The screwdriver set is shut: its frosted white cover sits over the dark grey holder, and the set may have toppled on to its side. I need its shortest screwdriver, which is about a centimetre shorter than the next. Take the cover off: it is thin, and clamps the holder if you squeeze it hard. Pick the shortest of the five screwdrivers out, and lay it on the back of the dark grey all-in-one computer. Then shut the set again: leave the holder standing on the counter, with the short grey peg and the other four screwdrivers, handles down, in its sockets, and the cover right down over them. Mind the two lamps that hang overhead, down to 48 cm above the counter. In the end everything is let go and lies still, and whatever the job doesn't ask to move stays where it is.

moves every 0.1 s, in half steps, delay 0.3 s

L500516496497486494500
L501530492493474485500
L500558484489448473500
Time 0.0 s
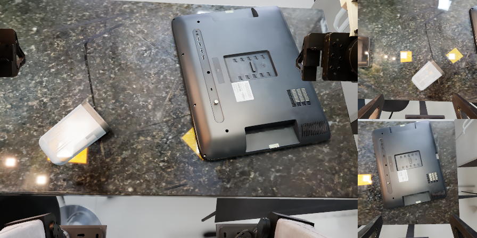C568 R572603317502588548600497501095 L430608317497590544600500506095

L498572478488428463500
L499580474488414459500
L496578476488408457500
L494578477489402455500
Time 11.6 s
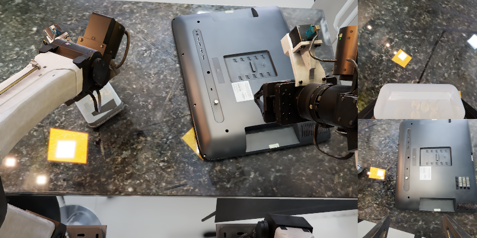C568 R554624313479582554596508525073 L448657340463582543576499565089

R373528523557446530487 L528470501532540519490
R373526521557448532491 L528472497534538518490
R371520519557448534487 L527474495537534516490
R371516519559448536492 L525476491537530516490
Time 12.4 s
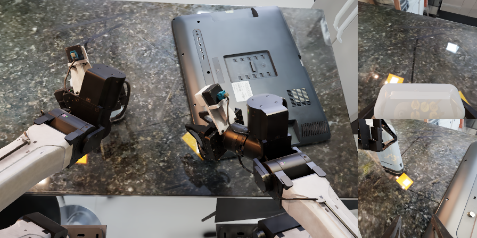C568 R517654313434554552567512574043 L456654335474561575594498534089

R430450517549474531495 L510482499519506506490
R445454510542478526500 L508482499518504504490
R463454504532484521500 L508482503514502503490
R476454502524488517500 L506482505510502503490
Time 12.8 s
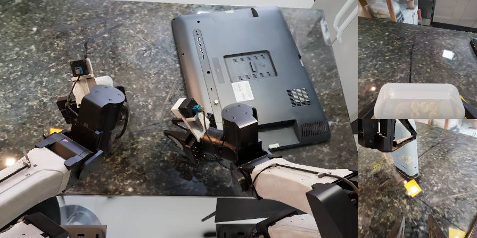C568 R504663315421542544552508585034 L458653332477550583596499527089

R484460500519492512500 L505482507508502503490
R488472497513494509500 L505482509508502501490
R490480495509494507500 L505482509508502501490
R491486493506494505500 L505484509508502501490
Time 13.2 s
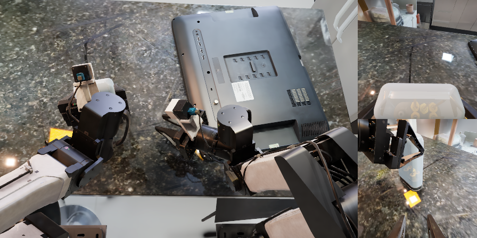C568 R499660316416531544547502588032 L458653331477547585596500527089

R493492493504496502500 L503484508508500501490
R496498496 L503484508506500499490
R498498498 L503486506506498499490
L501488506
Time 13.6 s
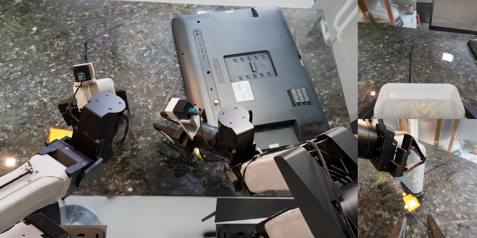C568 R498658316414526544545499589032 L459653332477547585597501526089

L502490504
L500492504
L500494504
L500496502
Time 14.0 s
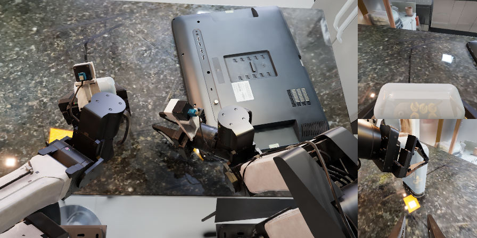C568 R498657316413526543544498590032 L459652332477545586597500525089

L502496502
L500496502
L502496502
hold
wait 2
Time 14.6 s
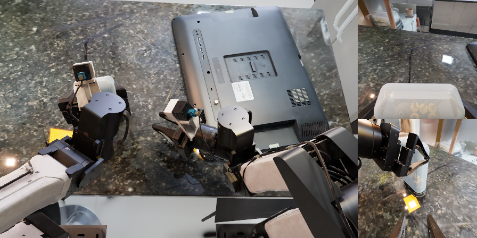C568 R498657316413526543544498590032 L459651332477544587597500526089

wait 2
L500496498
L500488498500502498490
L498474496
L498462496504502498490
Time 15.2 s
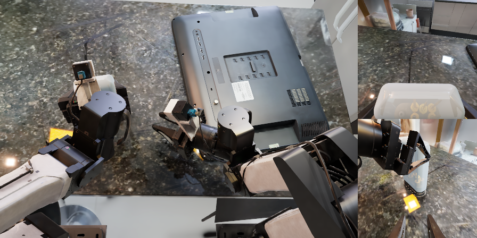C568 R498657316413526543544498590032 L459650333476544587596500526089

L498440496
L497428494504500498490
R490500501500508502486 L497414494
R478502502502514502486 L495410491
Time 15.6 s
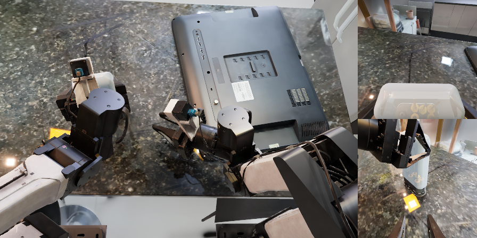C568 R498657316414526543544498590032 L459646333477543587596498526089

R457502506504530504492 L493414489493500505490
R448500517505546507500 L491418487491500507490
R447494531507558509500 L485426486489502507490
R453484547511566513500 L477434488489502507490
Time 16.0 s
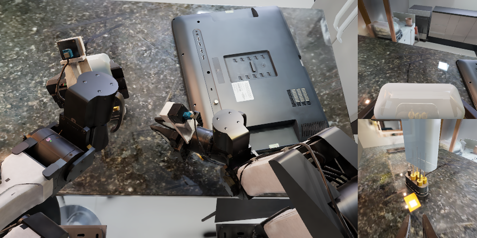C568 R495659314415527544546499589019 L460630334478539590596494526089

R455472566514574516500 L444460494489502507490
R457470568514574518500 L413482503489502507490
R470472561512566517500 L389504509491504507490
R484478555509558515500 L394508515493512505490
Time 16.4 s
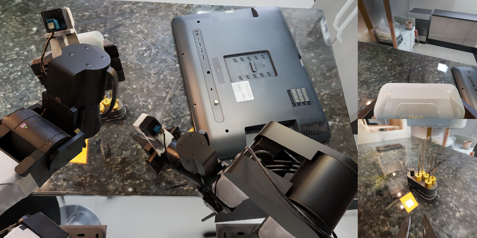C568 R484663311424529558560497580018 L459615334477539589596494527089

R499484550507544511500 L416512517494518503490
R502488542505528509500 L438514520496522504490
R502496534501518506500 L466512519498524502490
R499500528502510504500 L478512518500524502490
